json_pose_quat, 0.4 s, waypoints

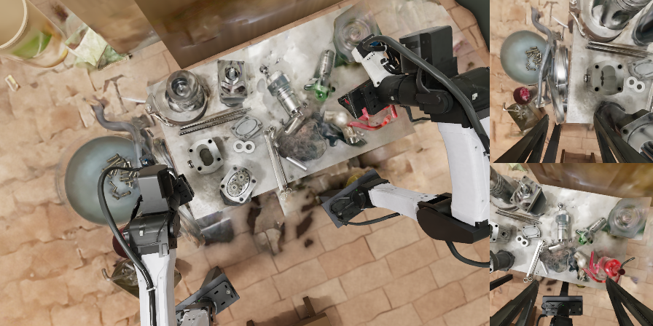R 279 -354 306, 48 0 -88, 1 -100 0, 92. L 356 159 185, 41 -8 -91, -14 -99 2, 61. Camera 216 14 894, 11 -8 -99, -56 -83 0
{"right": {"position": [0.279, -0.354, 0.306], "rotation": [0.002, -0.968, -0.004, -0.250], "gripper": 0.092}, "left": {"position": [0.356, 0.159, 0.185], "rotation": [0.025, 0.975, -0.064, 0.213], "gripper": 0.061}}

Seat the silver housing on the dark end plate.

{"left": {"position": [0.399, 0.077, 0.111], "rotation": [0.019, 0.973, -0.058, 0.224]}}
